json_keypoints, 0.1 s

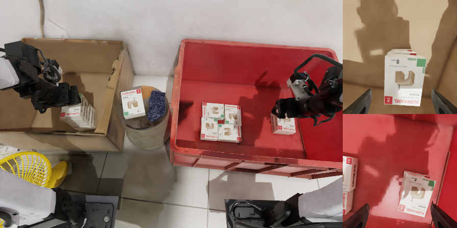R 353 -402 131, 33 3 -94, 10 -100 0, 84. L 342 373 178, 25 4 -97, 19 -98 1, 83. Camera 46 6 730, 43 1 -90, 3 -100 0
{"right": {"points": [312.8, -405.2, 243.6, 348.0, -350.2, 130.3, 357.9, -453.6, 130.8]}, "left": {"points": [311.8, 368.2, 293.8, 351.6, 322.3, 178.2, 331.5, 423.7, 177.2]}}

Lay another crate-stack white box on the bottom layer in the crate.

{"right": {"points": [306.4, -425.9, 235.4, 353.2, -379.7, 122.3, 339.0, -482.8, 122.2]}, "left": {"points": [311.8, 368.2, 293.9, 351.6, 322.0, 178.3, 331.5, 423.8, 177.3]}}
